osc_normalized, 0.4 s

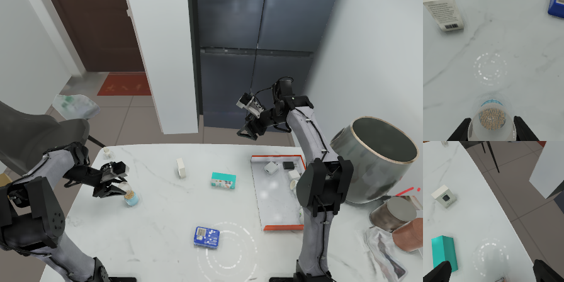R 501 -152 237, 33 66 -68, 89 -46 -2, 84. L 304 295 120, 9 -64 -76, -99 -16 2, 43. Camera -85 -34 846, 64 1 -77, 0 -100 -1

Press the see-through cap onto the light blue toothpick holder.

[0.000, 0.000, 0.000, 0.000, 0.000, 0.000, -0.83, 0.015, 0.000, -0.132, 0.010, -0.027, -0.003, 0.30]
